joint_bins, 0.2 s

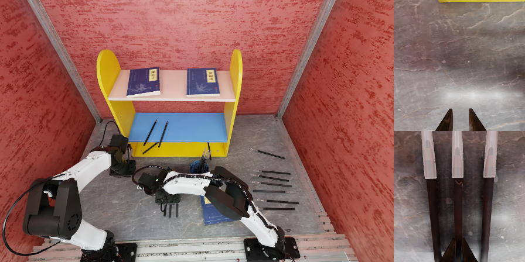R joints 66 129 98 -54 11 66, 209 89 15, 20 -1 -98, 0 -100 1, 7. L joints -5 89 56 -44 -1 -5, 309 281 79, 23 0 -97, -1 -100 0, 19. Camera -125 -22 855, 66 -2 -75, -3 -100 0

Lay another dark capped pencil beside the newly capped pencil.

128 128 128 128 128 128 55 128 128 128 128 128 128 161
